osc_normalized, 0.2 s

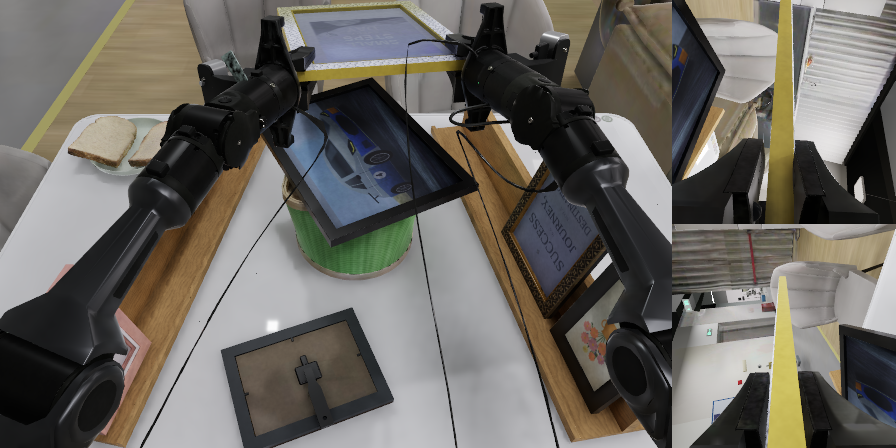R 627 -154 349, 94 26 -21, -22 -1 -98, 14. L 588 47 355, 91 -38 -19, 21 1 98, 14. Camera 3 6 706, 67 1 -75, 0 -100 -1

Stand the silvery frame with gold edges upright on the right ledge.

[0.000, 0.000, 0.000, 0.000, 0.000, 0.000, 1.00, -0.002, -0.002, -0.006, 0.000, 0.006, 0.001, 1.00]
